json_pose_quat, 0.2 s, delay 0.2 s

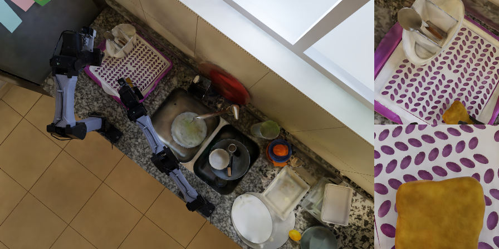R 234 318 194, 25 61 -75, 93 -37 1, 49. L 272 450 430, 48 13 -87, 47 -87 13, 31. Camera 208 -82 1473, 6 4 -100, 62 -79 0
{"right": {"position": [0.234, 0.318, 0.194], "rotation": [0.196, -0.773, -0.526, -0.295], "gripper": 0.049}, "left": {"position": [0.272, 0.450, 0.430], "rotation": [0.000, 0.933, 0.252, 0.256], "gripper": 0.031}}

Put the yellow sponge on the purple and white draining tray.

{"right": {"position": [0.232, 0.325, 0.188], "rotation": [0.207, -0.764, -0.533, -0.297], "gripper": 0.009}, "left": {"position": [0.269, 0.450, 0.438], "rotation": [0.003, 0.930, 0.254, 0.265], "gripper": 0.032}}
